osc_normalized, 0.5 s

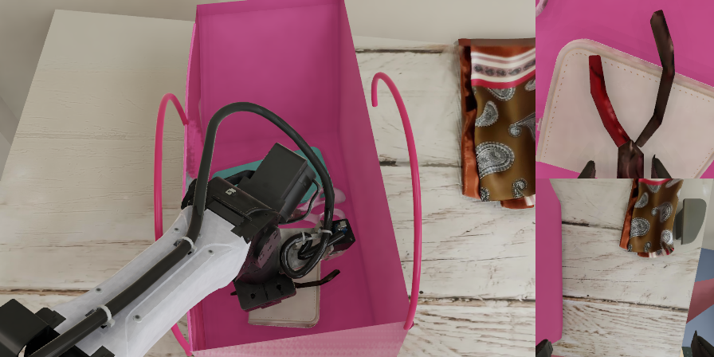R 281 -257 303, 47 4 -88, 10 -99 1, 92. L 270 39 41, 5 -17 -98, -95 -31 1, 34. Camera 56 36 802, 42 1 -91, 2 -100 0

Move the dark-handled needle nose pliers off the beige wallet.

[0.000, 0.000, 0.000, 0.000, 0.000, 0.000, -1.00, 0.001, -0.002, 0.004, 0.004, -0.001, -0.002, 0.50]
